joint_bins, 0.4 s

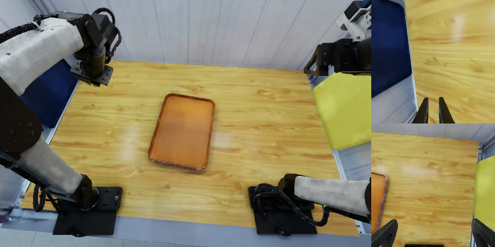R joints -13 78 97 -83 -7 -12, 279 -356 299, 45 1 -89, 1 -100 -1, 94. L joints -12 104 90 -73 -29 -3, 358 318 154, 15 46 -88, -10 -87 -47, 13. Camera -33 0 615, 45 0 -89, 0 -100 0

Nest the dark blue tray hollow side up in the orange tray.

128 128 128 128 128 128 255 141 132 129 144 89 146 45
